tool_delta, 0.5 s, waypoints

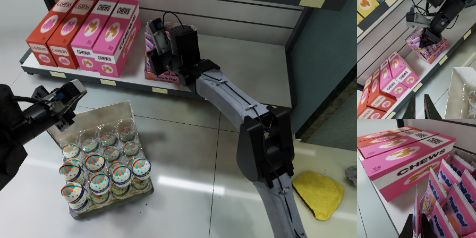R -67 524 602, -61 38 70, 76 1 65, 12. L -222 459 381, 52 22 83, 61 58 -53, 13. Camera 641, 3 83 56, 100 -4 0

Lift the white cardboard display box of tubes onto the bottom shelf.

R506477424500503500501 L500500500500500500499
